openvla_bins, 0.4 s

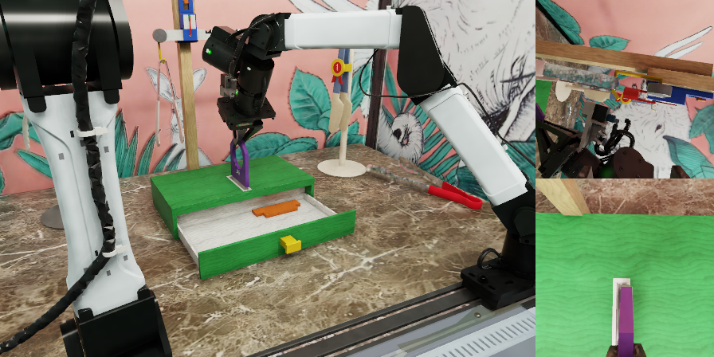R -61 -85 823, -23 63 74, 89 -18 43, 8. L -252 -231 680, 49 -15 86, 1 -98 -18, 48. Camera 410, 0 -92 -38

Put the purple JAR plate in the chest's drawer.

128 117 120 126 128 134 0 128 128 128 128 128 128 129
